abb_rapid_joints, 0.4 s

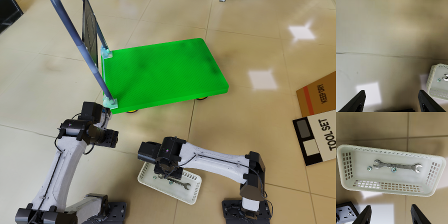R joints 72 108 102 -83 4 87, 125 21 167, 7 -3 -100, -27 -96 1, 56. L joints -6 69 71 -72 2 3, 249 279 212, 32 -6 -94, -17 -99 1, 74. Camera -98 38 931, 56 -2 -83, -2 -100 1
T_ROB_R: MoveAbsJ [71.7,108.4,101.9,-83.5,4.5,86.7], vmax, fine, tool0;
T_ROB_R: g_MoveTo 55.9;
T_ROB_L: MoveAbsJ [-5.8,69.4,71.0,-72.5,1.8,3.3], vmax, fine, tool0;
T_ROB_L: g_MoveTo 73.8;

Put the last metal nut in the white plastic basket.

Stop;
